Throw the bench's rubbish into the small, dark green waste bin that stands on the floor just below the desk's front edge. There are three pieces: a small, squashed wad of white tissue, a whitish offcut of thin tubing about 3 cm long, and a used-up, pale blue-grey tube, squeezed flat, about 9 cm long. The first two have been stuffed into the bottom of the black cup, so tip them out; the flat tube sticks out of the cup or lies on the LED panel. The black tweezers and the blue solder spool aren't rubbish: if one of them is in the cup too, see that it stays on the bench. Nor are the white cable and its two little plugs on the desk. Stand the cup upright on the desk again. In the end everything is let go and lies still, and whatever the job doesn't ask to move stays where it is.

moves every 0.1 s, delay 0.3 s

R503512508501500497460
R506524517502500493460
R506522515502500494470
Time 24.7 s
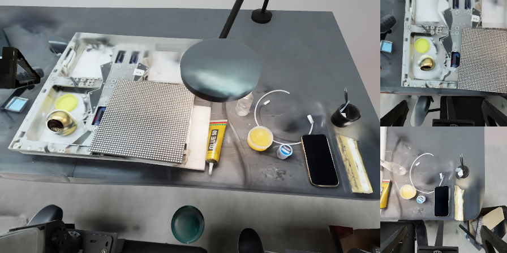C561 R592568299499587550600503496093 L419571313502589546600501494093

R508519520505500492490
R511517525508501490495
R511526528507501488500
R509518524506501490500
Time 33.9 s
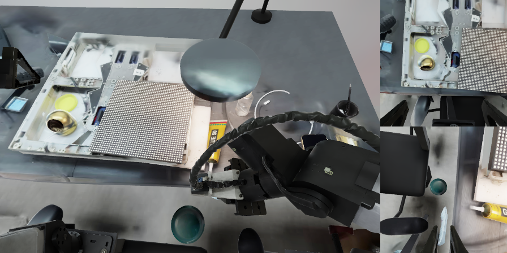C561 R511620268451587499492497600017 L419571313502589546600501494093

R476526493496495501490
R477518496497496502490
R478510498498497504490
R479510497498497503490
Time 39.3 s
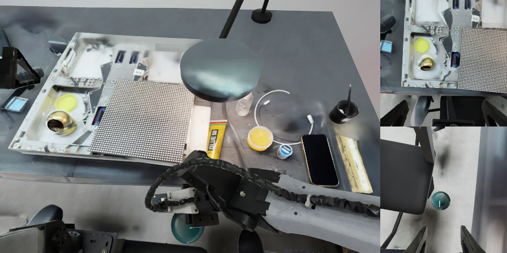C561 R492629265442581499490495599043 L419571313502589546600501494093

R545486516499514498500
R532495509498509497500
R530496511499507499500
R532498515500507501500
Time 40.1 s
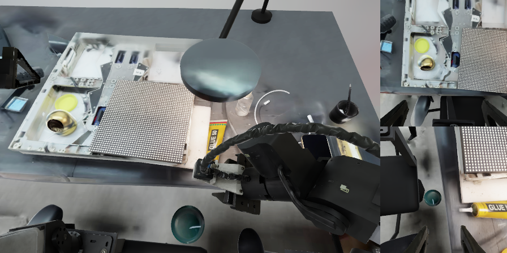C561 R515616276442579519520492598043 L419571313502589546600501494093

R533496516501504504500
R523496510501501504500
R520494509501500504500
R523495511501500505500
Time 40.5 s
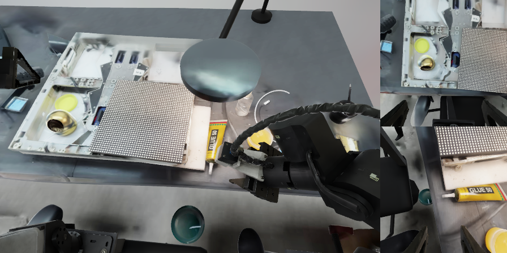C561 R525615283442578526529490595043 L419571313502589546600501494093

R531495515501503505500
R522496509501501504500
R519495508502500505500
R521495510502500505500
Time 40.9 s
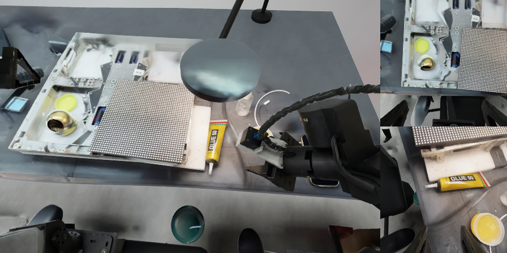C561 R533614289442576531536490593043 L419571313502589546600501494093

R530495516502503506500
R520496511501501505500
R518497511502501505500
R520495513503502506500
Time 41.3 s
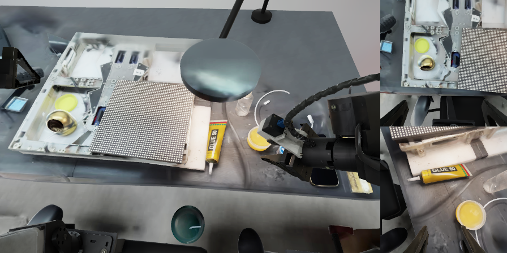C561 R545613296444573538545489588043 L419571313502589546600501494093

R529494519504506507500
R520494516504503506500
R518494517505503506500
R521493519506505507500
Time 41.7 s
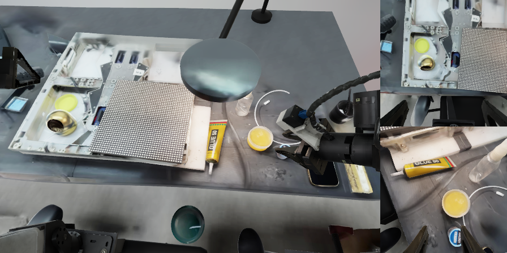C561 R553614300445572542552490585043 L419571313502589546600501494093

R530494523507508507500
R522494518506505506500
R520494518507505506500
R523494520507507507500
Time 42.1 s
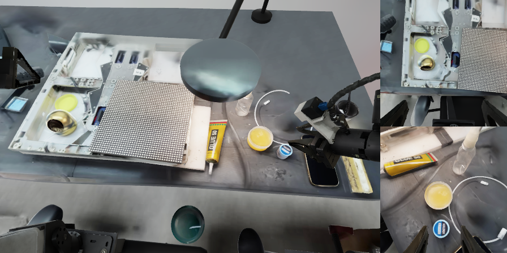C561 R564615306448568551563491577043 L419571313502589546600501494093

R531496523507510508500
R522496518505507506500
R521496518506507507500
R524495520507508507500
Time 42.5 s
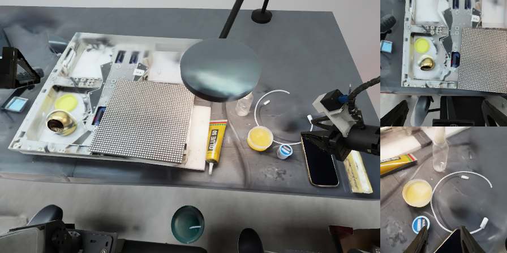C561 R574616312452564560572490569043 L419571313502589546600501494093

R532496524507511508500
R524496519505508507500
R523494520506508507500
R527491523508509507500
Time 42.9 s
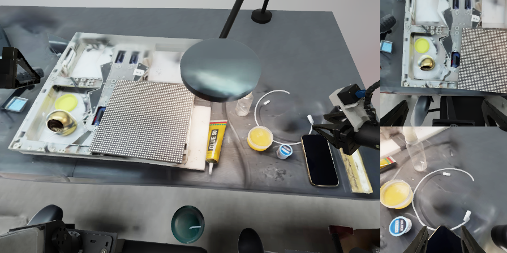C561 R583617317457560567580491560043 L419571313502589546600501494093

R536492527508512507500
R527490523507508505500
R528487525509508505500
R531485527509510504500
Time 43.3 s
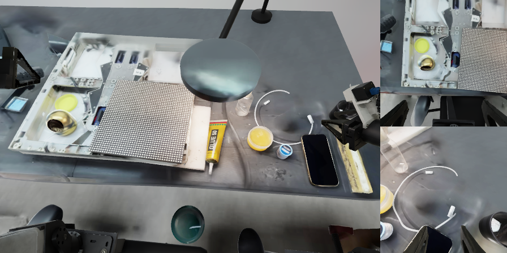C561 R592620321462557573587495549043 L419571313502589546600501494093

R537488528509512505500
R530489524508509504500
R527488522508508503500
R524488520507507502500
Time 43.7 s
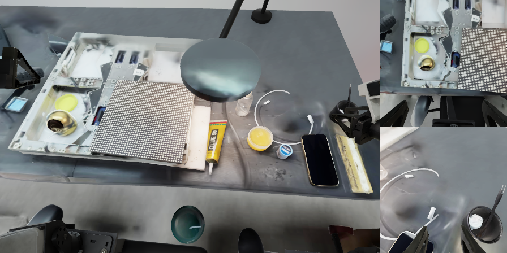C561 R601621327469553579592498538043 L419571313502589546600501494093

R524488520507507502500
R522489518506506502500
R520490516505506501500
R518491514505505500500
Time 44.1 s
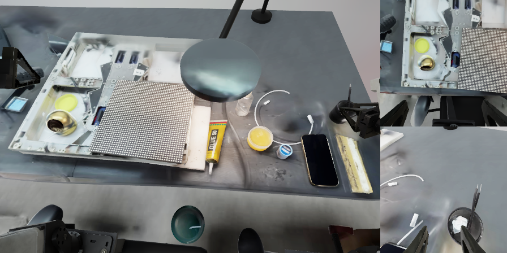C561 R607621331473550583595500531043 L419571313502589546600501494093

R516491513504504500500
R516492512504504500500
R516492512504504500500
R516492512504504500500
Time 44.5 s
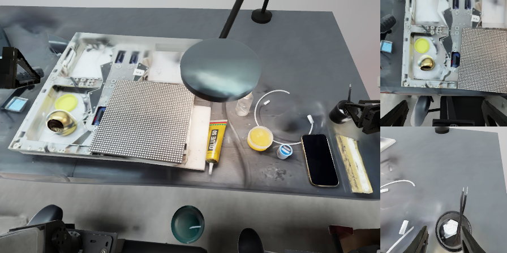C561 R611621334477547585597501526043 L419571313502589546600501494093

R513492510503503499500
R511491509503502499500
R508491508503501499500
R507492507503501499500
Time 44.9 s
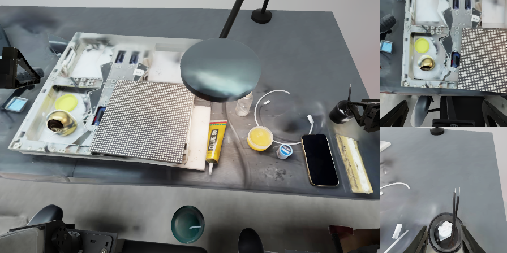C561 R614621335479546586597503522043 L419571313502589546600501494093

R507492507503501499500
R507492507503501498500
R506493506503500498500
R504496504
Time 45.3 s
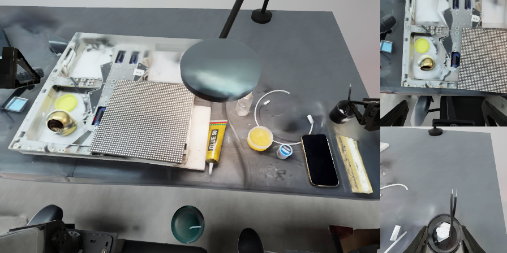C561 R614620336479546586598503522043 L419571313502589546600501494093

R502499502
hold
hold
hold
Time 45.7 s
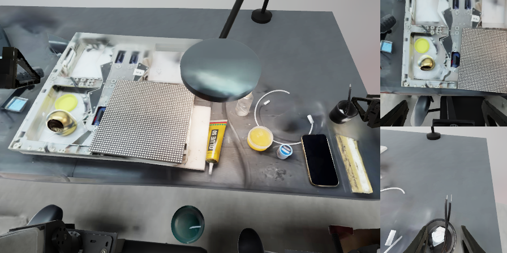C561 R616619337481544588598500521043 L419571313502589546600501494093

hold
R499503508
R499507516
R498511526
R497514530
R495511527
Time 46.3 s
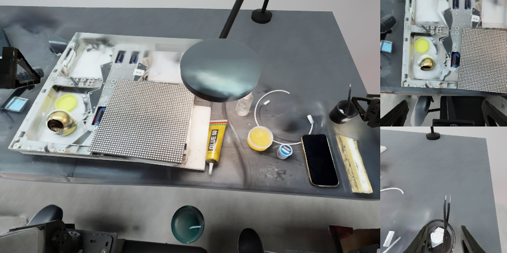C561 R617620339481544588598500521043 L419571313502589546600501494093

R497508521
R498503512
R499501507
R499500503
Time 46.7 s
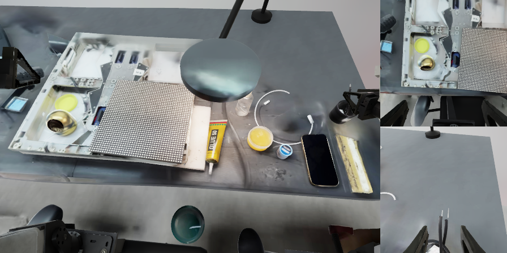C561 R616624347479544587597501523043 L419571313502589546600501494093

R499501502
R498501502499501500460
R498501502499501500460
R498501501499501501478
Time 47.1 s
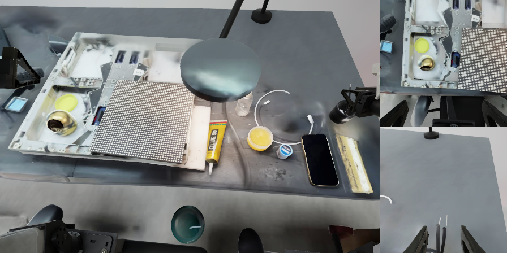C561 R616624348480544588598500522043 L419571313502589546600501494093

R499505498498501500492
R499505497498500501492
R498504497499500501492
R498494500
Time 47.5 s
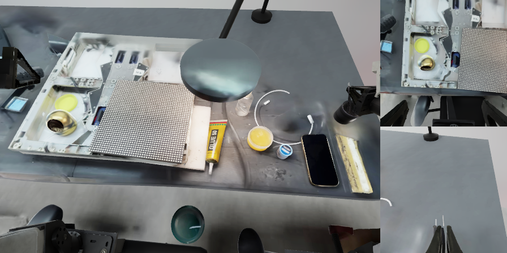C561 R616623349481543588598500521009 L419571313502589546600501494093

R497484503
R497469507
R498452512500499499492
R497438514495497496492
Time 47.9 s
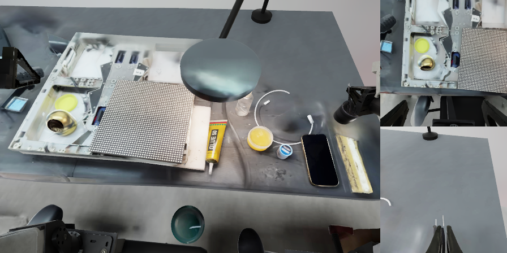C561 R616624349481545587598501521009 L419571313502589546600501494093

R495433514488496494492
R481458511483494493492
R467490505479494494492
R463519496477495497492
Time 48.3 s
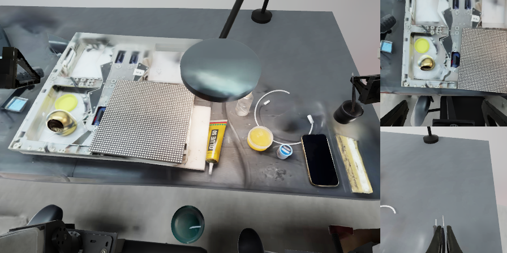C561 R616613354480548586598501522009 L419571313502589546600501494093

R465533497476495497492
R471535502477495495492
R479527503482496494492
R478526503481495493492
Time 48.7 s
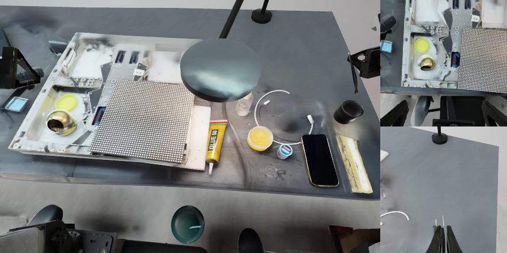C561 R606605360478560577596498529009 L419571313502589546600501494093

R478527502480494493492
R480531503478494492492
R480536499476493492492
R484540493476493492492
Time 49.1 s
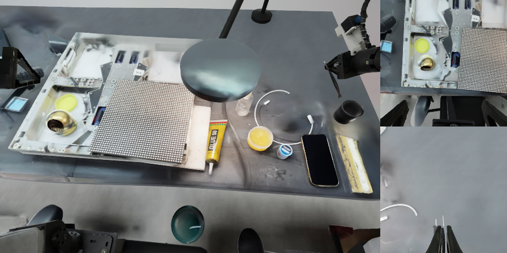C561 R597615364478577560594499535009 L419571313502589546600501494093

R489539490479494493492
R493534488482495495492
R498527489487497496492
R500520492492498498492
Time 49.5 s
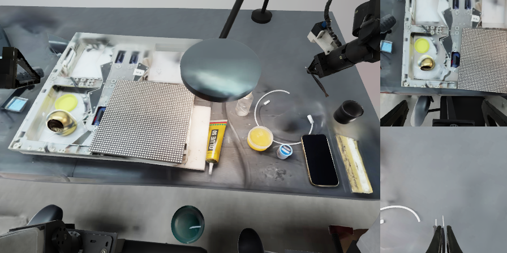C561 R591625367480587545591500541009 L419571313502589546600501494093

R501515493496498498492
R500512495498498499492
R500513496498498499492
R499513495498498500492
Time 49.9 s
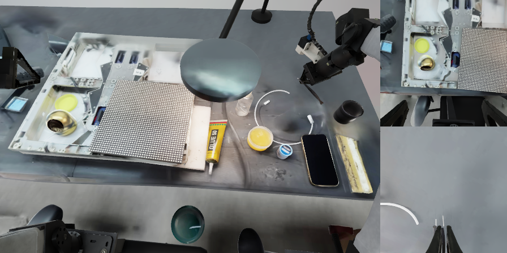C561 R590634365483593533591502542009 L419571313502589546600501494093

R499513496498498500492
R499515496498498500492
R499516496498498500492
R499514495498498500492
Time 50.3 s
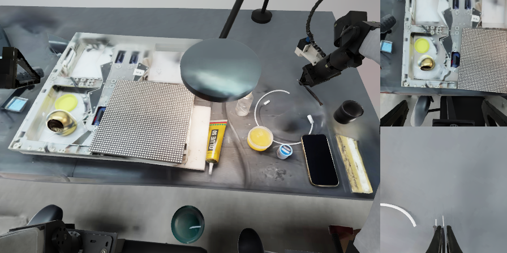C561 R590636365483593533590501543009 L419571313502589546600501494093

R498511495498498500492
R499509496498498500492
R499507496
R498507496498498500492
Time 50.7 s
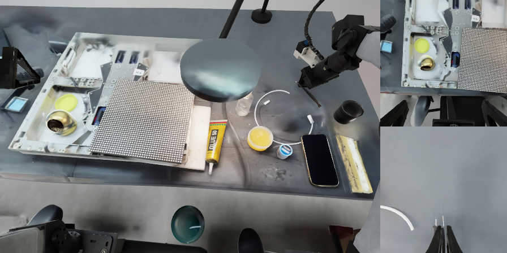C561 R590638365483593533590501543009 L419571313502589546600501494093

R499507495498498500492
R499506496
R499505496
R499503498
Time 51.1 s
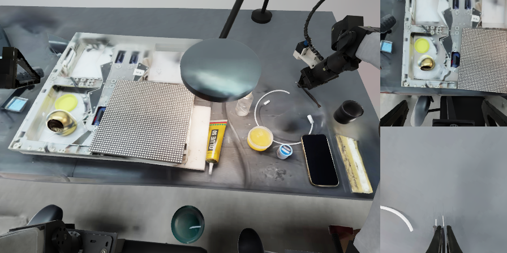C561 R590639365483593533590501543009 L419571313502589546600501494093

R499501498
hold
hold
hold
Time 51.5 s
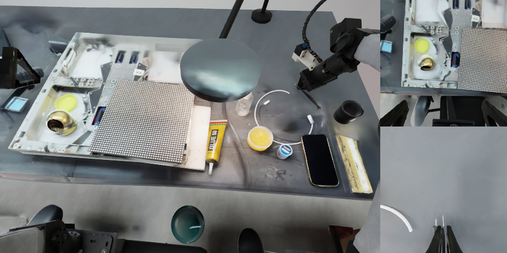C561 R590640364483593531590501544009 L419571313502589546600501494093

hold
R499499500500500501522
R499499500499500501522
R499499500500500500517
hold
R500498501
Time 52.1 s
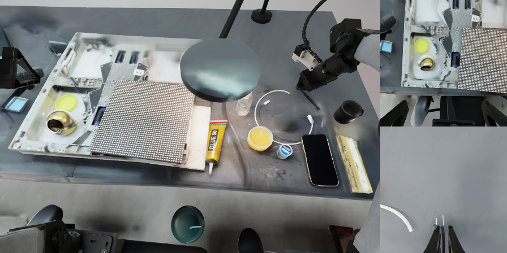C561 R590640364483593531590502544021 L419571313502589546600501494093

R500498501
R500485501502500501500
R500471501503499502500
R503451499507498504540
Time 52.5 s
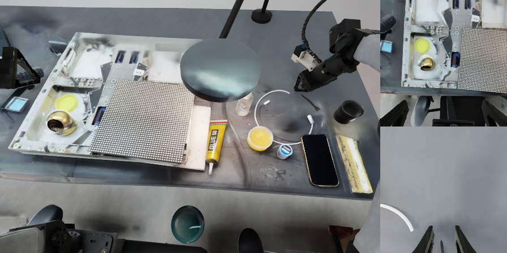C561 R589641364483594530590502544029 L419571313502589546600501494093

R506431499511496506540
R516430491516495508531
R527436484519495509511
R530452479518494509506
R530467478518493509500
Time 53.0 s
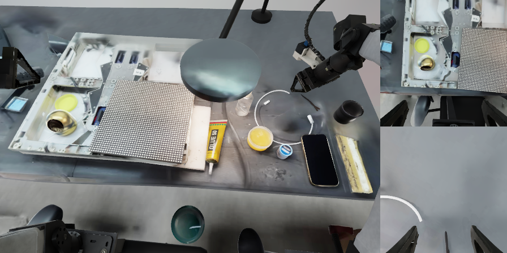C561 R589632362477592533588505547074 L419571313502589546600501494093

R526475480519491509500
R522476480519491508500
R523473481522491508500
R524472480524490508500
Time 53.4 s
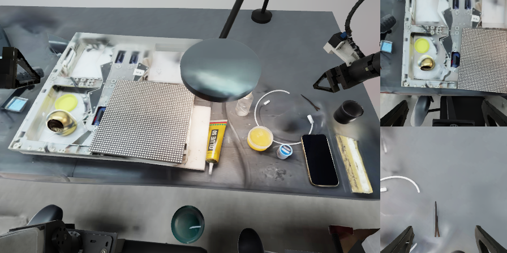C561 R601624352468585542586508550079 L419571313502589546600501494093

R519474483522491507500
R517479482522491507500
R514482483522490507500
R511483482521491507500
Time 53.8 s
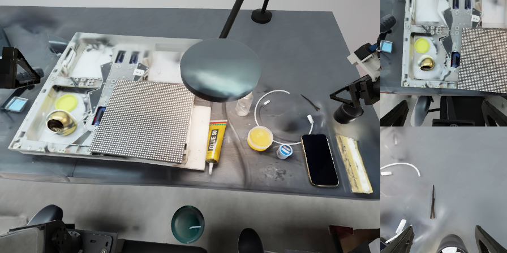C561 R611623344458575552584509554079 L419571313502589546600501494093

R507481490517493504500
R506482491515494504500
R505483492514494503500
R504486490513494504500
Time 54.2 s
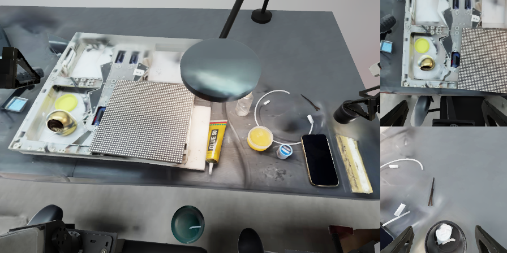C561 R616624337450564559580508559079 L419571313502589546600501494093

R504490488511496504500
R503492489509497505500
R501494490507497505500
R501494492507497505500
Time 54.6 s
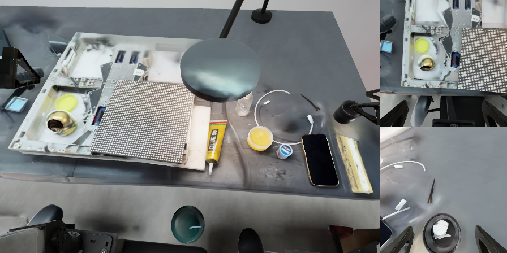C561 R619621335447557563577502563079 L419571313502589546600501494093

R502496491506497505500
R502498491505497505500
R500498493503498505500
R498496495502499504500
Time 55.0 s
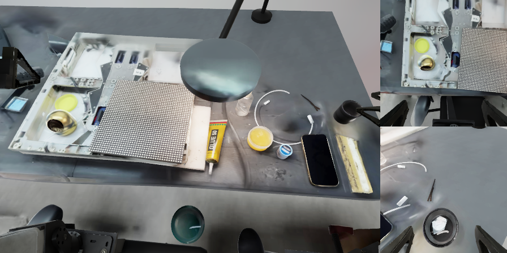C561 R620621333445552565576499565079 L419571313502589546600501494093

R498494497502499504500
R498494498502500504500
R499494498502500504500
R499494498502500504500
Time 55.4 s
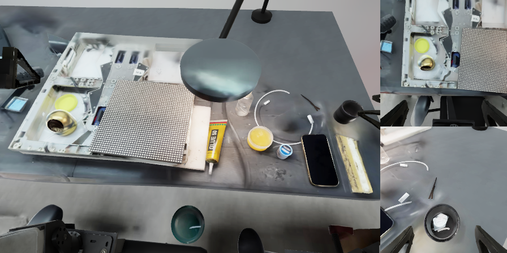C561 R620622332443551565575500566079 L419571313502589546600501494093

R500495498501500503500
R500497499
R500498500
hold
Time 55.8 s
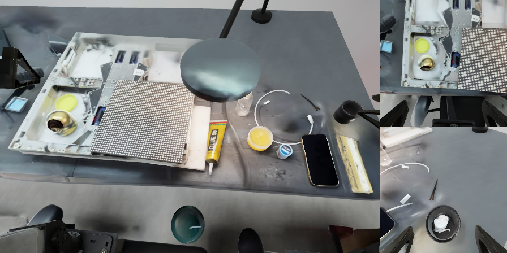C561 R620621331442548565575501567079 L419571313502589546600501494093

hold
hold
hold
hold
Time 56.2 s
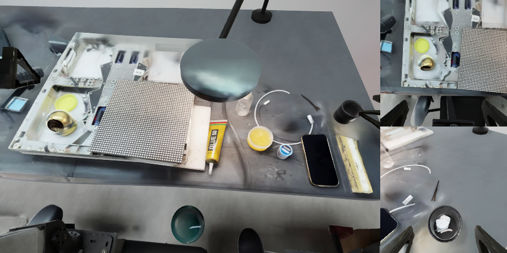C561 R620620331441548565575502567079 L419571313502589546600501494093

hold
hold
hold
R498509503
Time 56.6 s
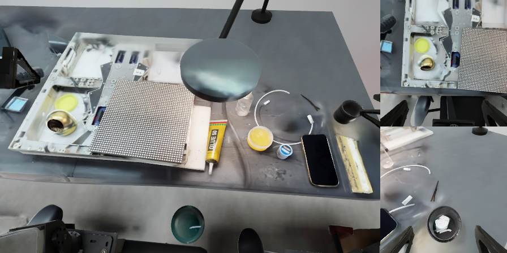C561 R620620331441548565575501567079 L419571313502589546600501494093

R495518506
R492529509
R488537510
R487535510
R489528510
R495516507
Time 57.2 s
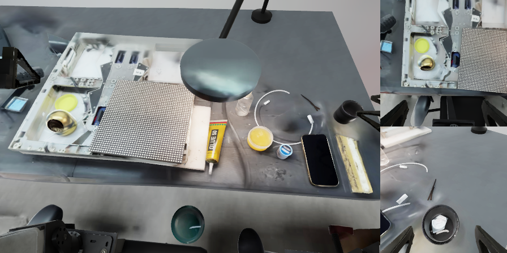C561 R619626333441547566575500567079 L419571313502589546600501494093

R498509503
R498506501
R497507499
R496507498498501500468
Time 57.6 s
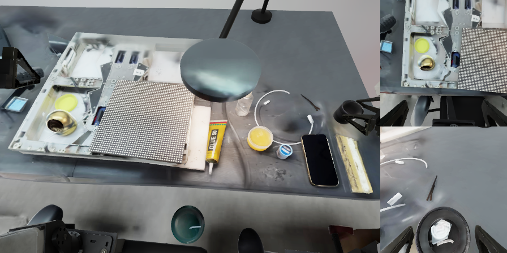C561 R617631336441547566574500567079 L419571313502589546600501494093

R496507498497501500468
R496506498498501500483
R497506498497500500489
R497506498497500499489
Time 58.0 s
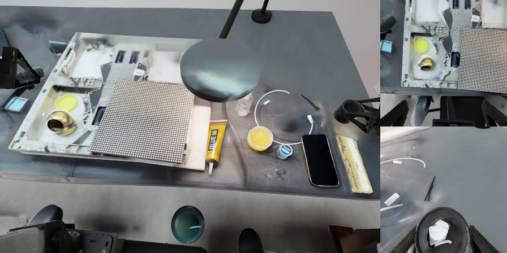C561 R617632336441546566575500566059 L419571313502589546600501494093

R497505497497500499489
R497493497497500499490
R498480496497500499490
R491463491498500497490
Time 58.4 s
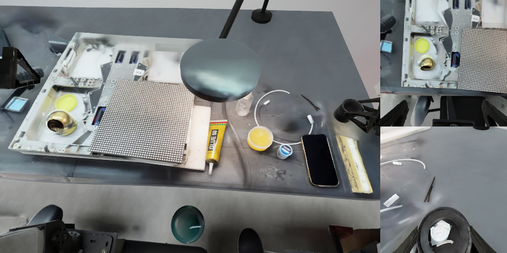C561 R617632336441545567575500566059 L419571313502589546600501494093

R486446489499499496490
R477446486503498492490
R468456484505497490490
R462473480504497490490
R476484488504498492490
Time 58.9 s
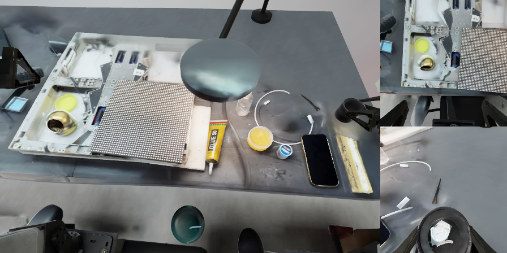C561 R613622333442550565574499567059 L419571313502589546600501494093

R480484491506499491490
R479482492508499489490
R470481487508498487490
R478478494508498489490
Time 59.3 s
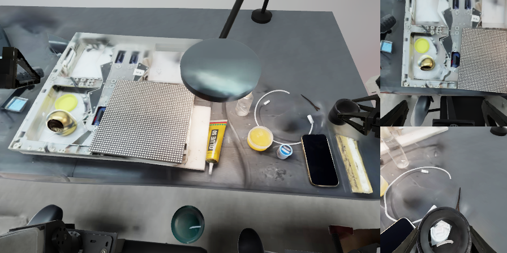C561 R601619326443554562571495570059 L419571313502589546600501494093

R480479496509499489490
R479482494508499489490
R470484488508498488490
R478481494508499490490
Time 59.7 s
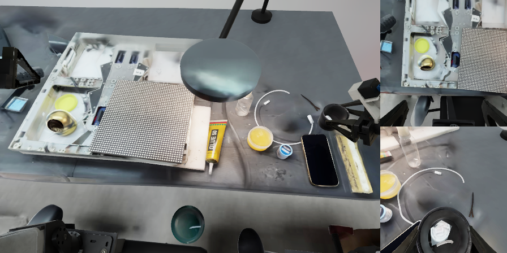C561 R591617321445557561567488573059 L419571313502589546600501494093

R480480495509500490490
R479482494508500489490
R470483489508499488490
R479483494508500490490
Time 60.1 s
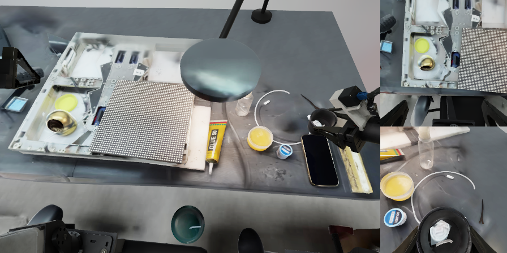C561 R580615316449561561563479575059 L419571313502589546600501494093

R482484495508501491490
R480487493507501491490
R472487488507500490490
R480485493508501492490
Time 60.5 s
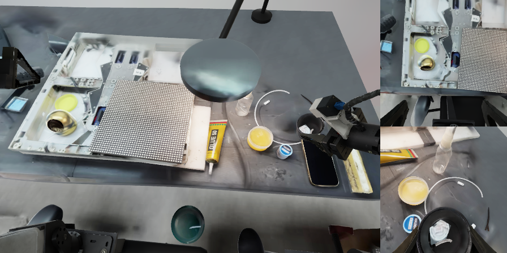C561 R570614311451564560557471577059 L419571313502589546600501494093

R483488492508503493490
R482493488506504493490
R474494483507502492490
R483489491507503495490
